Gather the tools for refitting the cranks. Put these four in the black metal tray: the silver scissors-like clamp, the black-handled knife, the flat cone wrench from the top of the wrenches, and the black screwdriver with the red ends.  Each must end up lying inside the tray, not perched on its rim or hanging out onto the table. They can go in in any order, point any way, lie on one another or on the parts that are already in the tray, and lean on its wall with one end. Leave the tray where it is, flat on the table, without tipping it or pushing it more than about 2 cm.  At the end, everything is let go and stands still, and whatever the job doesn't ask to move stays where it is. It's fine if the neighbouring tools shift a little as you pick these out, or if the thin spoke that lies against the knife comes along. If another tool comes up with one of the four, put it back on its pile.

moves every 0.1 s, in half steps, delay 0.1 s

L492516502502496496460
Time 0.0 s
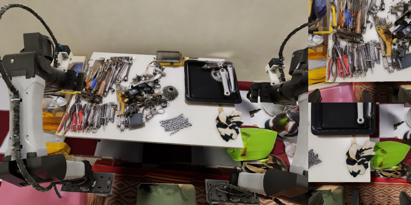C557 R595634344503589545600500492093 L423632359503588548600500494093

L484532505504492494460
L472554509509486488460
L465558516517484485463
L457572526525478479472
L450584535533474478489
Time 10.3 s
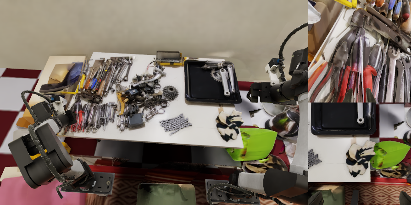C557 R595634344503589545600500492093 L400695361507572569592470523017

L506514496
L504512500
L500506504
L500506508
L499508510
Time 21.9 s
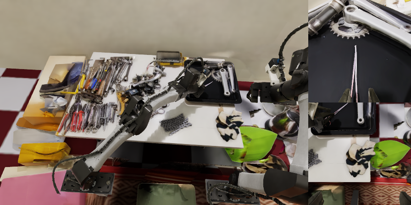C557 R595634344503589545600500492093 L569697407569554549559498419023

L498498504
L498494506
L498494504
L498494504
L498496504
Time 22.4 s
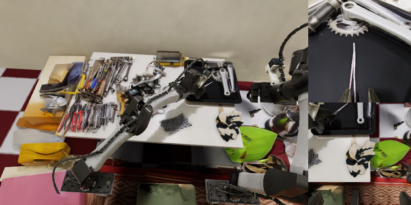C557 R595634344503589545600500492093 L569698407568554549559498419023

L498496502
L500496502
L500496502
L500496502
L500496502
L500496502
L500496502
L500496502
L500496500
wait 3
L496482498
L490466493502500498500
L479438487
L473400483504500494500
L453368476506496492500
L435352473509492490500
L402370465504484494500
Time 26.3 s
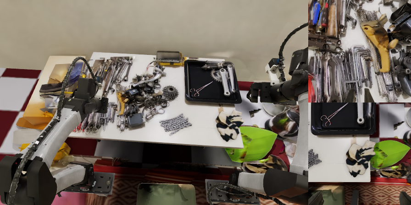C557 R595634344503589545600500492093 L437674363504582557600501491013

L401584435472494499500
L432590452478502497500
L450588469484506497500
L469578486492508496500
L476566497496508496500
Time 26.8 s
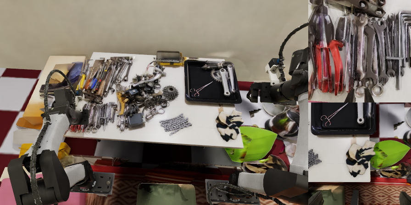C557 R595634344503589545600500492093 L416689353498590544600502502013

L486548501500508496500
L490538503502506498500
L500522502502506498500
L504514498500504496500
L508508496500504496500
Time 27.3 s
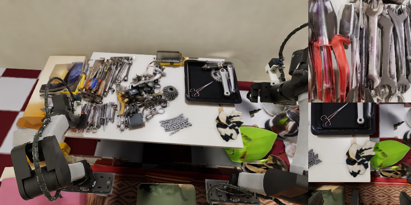C557 R595634344503589545600500492093 L412697354498590544600502501013

L508510492498504494500
L511510491496504494500
L511512489494502494500
L511510489494502494500
L509510488496502496500
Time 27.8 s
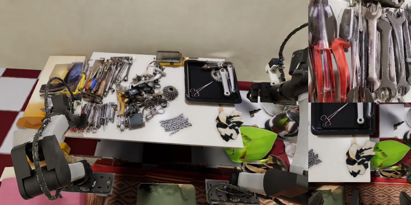C557 R595634344503589545600500492093 L412697354499589545600502499013

L507506490
L502504492
hold
hold
hold
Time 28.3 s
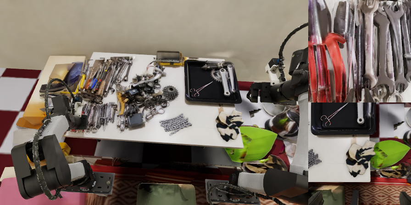C557 R595634344503589545600500492093 L413699353501590543600500499013

hold
L498496502
L498502502
L498508500
L498514500
L498516500
L498516504
L496516506
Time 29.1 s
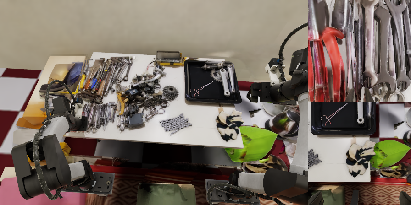C557 R595634344503589545600500492093 L413700352501591542600500499013

L498516508
L498514506
L498514504
L498514502
L498514500
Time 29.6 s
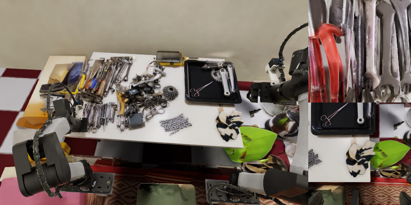C557 R595634344503589545600500492093 L413703351501591543600500499013

L498514500
L500516500
L502518496
L502520494
L505524488
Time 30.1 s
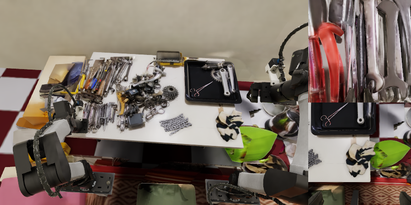C557 R595634344503589545600500492093 L413704352500589545600500499013

L500500500500500500500
L500500500500500500500
hold
hold
L500504496
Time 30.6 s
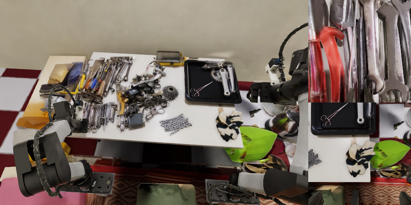C557 R595634344503589545600500492093 L413704352500588547600501498013

L502508492
L502508492498500500487
L502508492498500500487
L502510492498500500495
L502510492498500500495
L500510492498500500495
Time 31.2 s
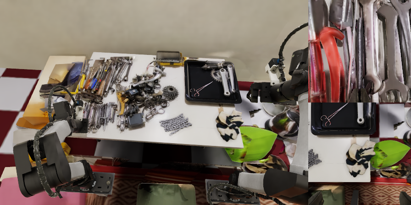C557 R595634344503589545600500492093 L413704352500588547600501498006

L500496492
L502484492
L500454492
L500426498
L496430506
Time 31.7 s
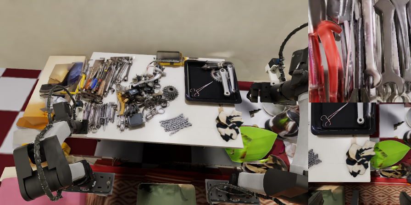C557 R595634344503589545600500492093 L414702350501589545600500498006

L495450510
L498480504
L498490502
L495486510
L493484514
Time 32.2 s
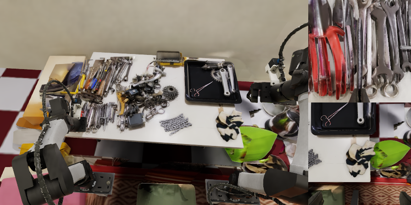C557 R595634344503589545600500492093 L414697350501590544600500498006

L493482516506498502495
L493484514
L495490510
L498496504
L498498504
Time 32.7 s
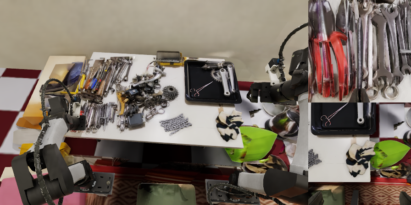C557 R595634344503589545600500492093 L413695351500589546600500498006

L498498502
L498498502
L498498502
L498498502
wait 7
L508484502500502500495
L514470505
L528444509500506500495
L540430508498508500495
L564422507498512498495
L580420504496512496495
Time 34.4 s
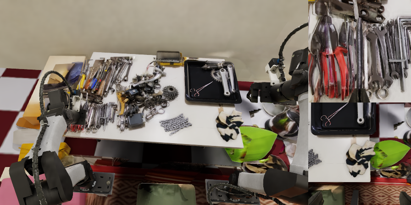C557 R595634344503589545600500492093 L416684356500586551600503496005

L614440508496516496495
L633458515496518496495
L647484520496520496495
L645498528498518496495
L642504537502516498495
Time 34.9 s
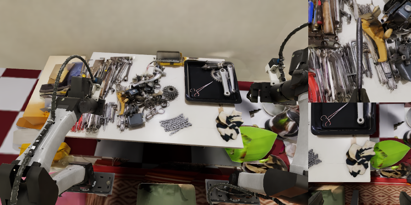C557 R595634344503589545600500492093 L443671361513584553597501476005

L646498550508516496495
L649490558514516497495
L651488562516518495495
L655490562516520493495
L657494560516520493495
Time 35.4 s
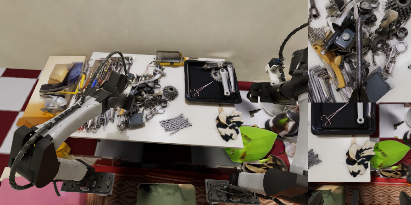C557 R595634344503589545600500492093 L474671368524582552591500459005

L659496558516522493495
L661498556516524493495
L663500557514526491495
L663502555514526491495
L666506551514528491495
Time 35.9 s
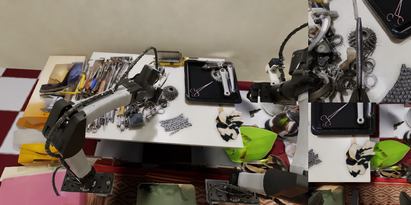C557 R595634344503589545600500492093 L506671379536576554584499445005

L670510545512532493495
L666514541512534493495
L662520538510534493495
L646538536508530496495
L634552533504528498495
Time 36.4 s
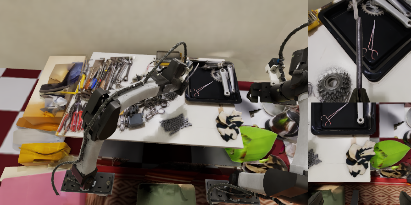C557 R595634344503589545600500492093 L538670391550568554574499432005

L607580528500522502495
L583602522496518508495
L557616515493514512495
L546616510491512512495
L532610500491510514495
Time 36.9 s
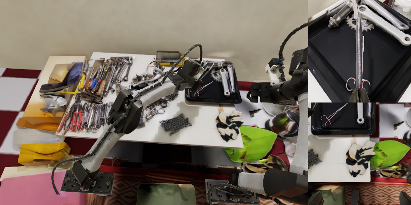C557 R595634344503589545600500492093 L557681401556565551568499426005

L524600493491508512495
L519588489491508512495
L515580487491508512495
L515568487493508510495
L513564485493508510495
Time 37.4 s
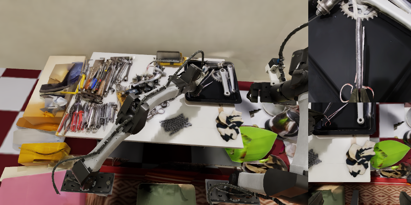C557 R595634344503589545600500492093 L560693403554569548567499426005

L509554482494508508518
L509546480496508508518
L507542480496506508515
L507542480496506508500
L507542480496506508500
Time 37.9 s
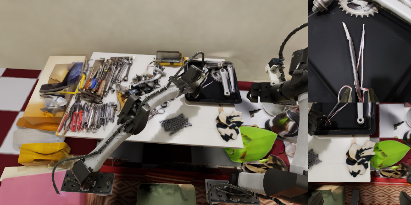C557 R595634344503589545600500492093 L560696403554569548567500425022

L507542480496506508500
L505540482496506506500
L503534486496504506500
L498522494
L496512498
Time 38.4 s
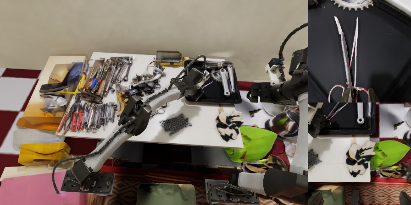C557 R595634344503589545600500492093 L561699401553571546565500424022

L496506500
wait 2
L494482498
L490464493
L481436487500500498500
L473406483502500496500
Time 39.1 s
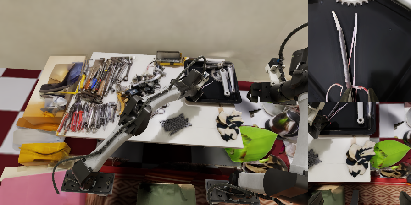C557 R595634344503589545600500492093 L561701400553572545564500424022

L449372475504496494500
L433342475509490490500
L399342473511482489500
L377350480513472487500
L351386484513464487500
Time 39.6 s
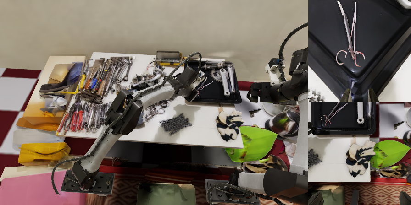C557 R595634344503589545600500492093 L548689390549577542565499424022

L338416492512458491500
L334438491510456493493
L336442490510456493493
L338442488511456491495
L335442485512456491500
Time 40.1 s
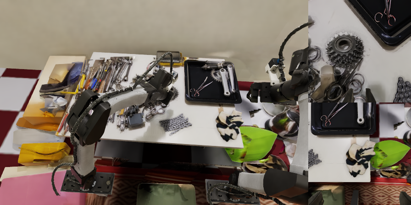C557 R595634344503589545600500492093 L514682382538578550580500440016

L335446483510456493500
L333454481510456495500
L333462477508456496500
L327474471506456498500
L325482467502458500500
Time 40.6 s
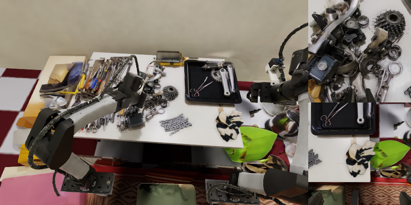C557 R595634344503589545600500492093 L481677376525577559592500461016

L324488463500458500500
L328498459500462500500
L334510455498466502500
L354532460496474502500
L374550467496480502500
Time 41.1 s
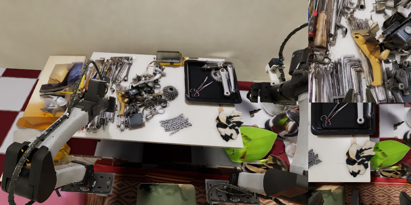C557 R595634344503589545600500492093 L444678369506578563600500490016

L405564477496488500500
L426564490502494500500
L452550508508500500500
L461544516510502501500
L473528519512502501500
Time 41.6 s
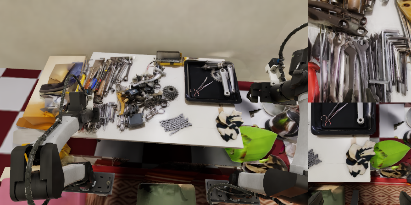C557 R595634344503589545600500492093 L426694362500583556600499501016

L479516521514502501500
L487500519514502503500
L491490518512502503500
L493486514512500503500
L493488512510500501500
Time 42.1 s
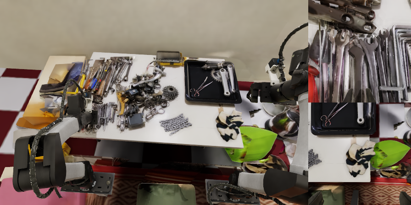C557 R595634344503589545600500492093 L423699363501582557600500500016

L494490508508498500500
L494490506506498500500
L496492504
L498492504
L498494502
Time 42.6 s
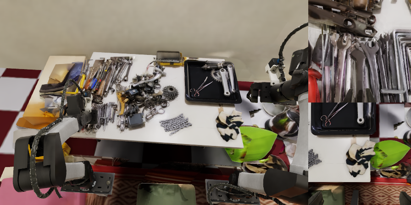C557 R595634344503589545600500492093 L423698364500581559600500500016

L498494502
L500496500
L500496500
hold
hold
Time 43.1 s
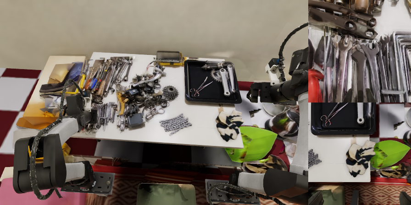C557 R595634344503589545600500492093 L422697364500580560600500500016

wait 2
L500508498
L500514496
L502518496
L502516498500502500500
L500518502
L500520502
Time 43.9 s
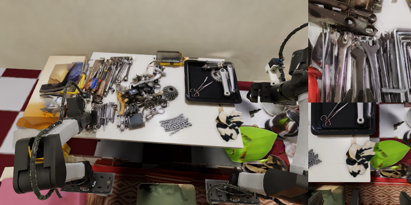C557 R595634344503589545600500492093 L423699363500580560600500500016

L500520500
L500518500
L500516500
L498518498
L498518496
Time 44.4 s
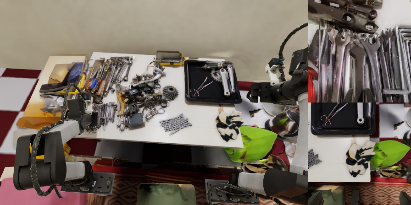C557 R595634344503589545600500492093 L423701363500580561600500500016

L498518494
L500518494
L500520494
L500520494
L501524490
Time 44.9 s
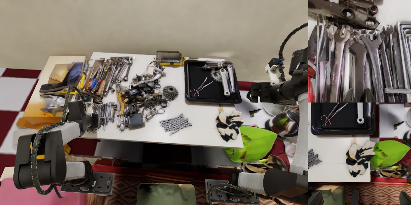C557 R595634344503589545600500492093 L423703363500579562600500500016

L501528486494502500500
L501532482492500500500
L501536478490500499500
L500500500500500500500
L500500500500500500500
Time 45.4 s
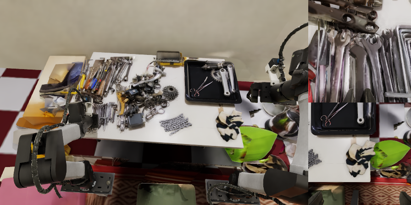C557 R595634344503589545600500492093 L423703364500576565600500500016

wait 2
L500506496
L500510492
L500510492498500500484
L500510492498500500484
L498510492496500500492
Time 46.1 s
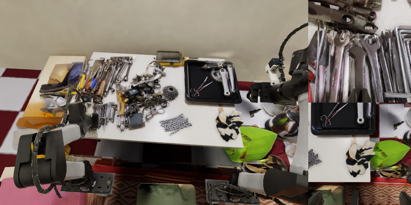C557 R595634344503589545600500492093 L423703364501575566600500499009

L498510492496500500492
L498510492496500500492
L500498492
L500484492
L500456494
L498428498
L498438504
L498462504
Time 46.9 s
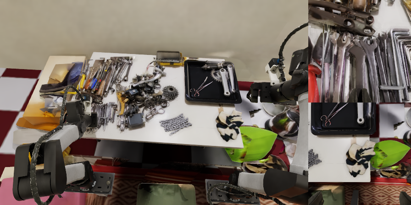C557 R595634344503589545600500492093 L423696363501575566600500499009

L500496496494500500492
L500502494494500500492
L498496502
L498494506
L498492508
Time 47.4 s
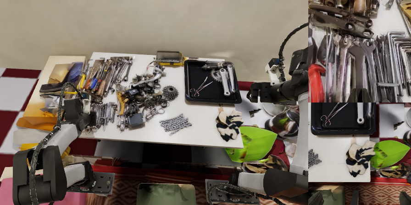C557 R595634344503589545600500492093 L423695362501577564600499499009

L498490508
L498492508
L500496504
hold
hold
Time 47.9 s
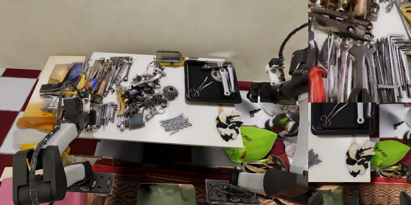C557 R595634344503589545600500492093 L423694363501576565600499499009

hold
L508484502
L516468505500504502492
L528442509502506502492
L540422508504508500492
L564412509504514500492
L584412510502516500492
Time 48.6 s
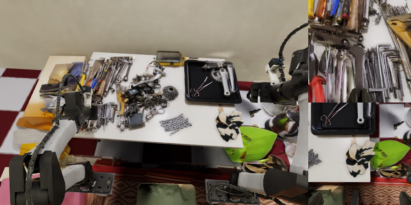C557 R595634344503589545600500492093 L427684366504574567600501494009

L615436514502524500492
L635458517502528500492
L647486522504530500492
L651496530506530500492
L652492540512530497492
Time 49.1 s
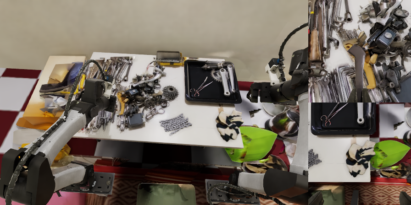C557 R595634344503589545600500492093 L455673370520572566595502469009

L656478550518530493492
L661470556522532491492
L665468555523534489492
L668470553523536489492
L670474551523538489492
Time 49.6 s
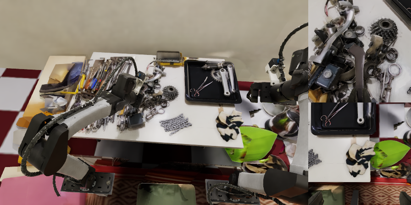C557 R595634344503589545600500492093 L487673378537569562585503447009

L674478547521542487492
L678482543521544487492
L678484539519546485492
L680486535517548485492
L677488531517548485492
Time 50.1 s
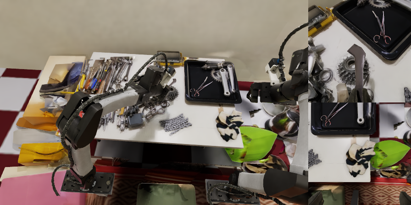C557 R595634344503589545600500492093 L520673388555561557569505428009

L675492527515548485492
L661504520513544489492
L651514518509542490492
L628540513502534496492
L608562510498526500492
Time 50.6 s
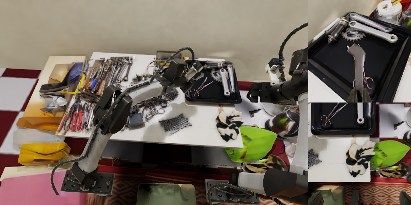C557 R595634344503589545600500492093 L552673398573551546549508413009

L580584504494518504492
L562594499494512508492
L542592494491508510492
L532584492493506510492
L525570489494506508492
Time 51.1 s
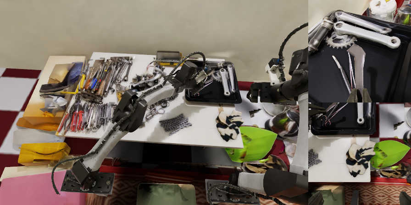C557 R595634344503589545600500492093 L566687403575553540542508410009

L519560489496504506492
L517548489496504506492
L515542489498504504492
L515528489498502504515
L511522487498502502515
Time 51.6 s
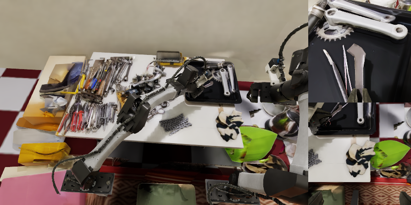C557 R595634344503589545600500492093 L568695403574556538541507409009

L511516487500502502513
L509516486
L509516488
L509516488
L507516488
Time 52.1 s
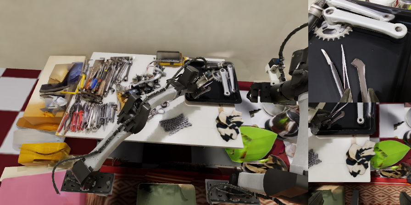C557 R595634344503589545600500492093 L568695403574556537541508409022

L504516492
L500514498
L498510502
L498508502
L498506502
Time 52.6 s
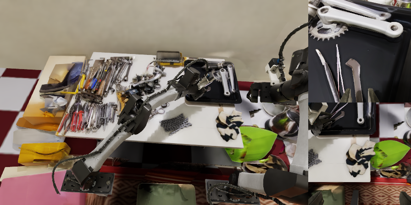C557 R595634344503589545600500492093 L569697401574557537540508409022

L498504502
hold
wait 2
L492482500
L488466497500500498500
L472436495
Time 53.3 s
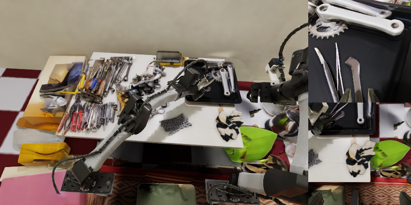C557 R595634344503589545600500492093 L569698401573557537540507409022

L464394492502498494500
L434364493502492494500
L412338499504488492500
L377340516504476492500
L354352531504466494500
